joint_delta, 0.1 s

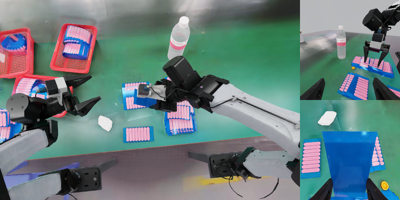R joints 39 94 59 -25 -25 -38, 259 -14 97, 9 62 -78, 99 -13 1, 54. L joints 6 88 21 67 75 -1, 294 179 180, 36 -93 0, -93 -36 3, 80. Camera 101 12 700, 25 -2 -97, -10 -100 0

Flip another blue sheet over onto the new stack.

R452451421669343514495 L423517523499503500501
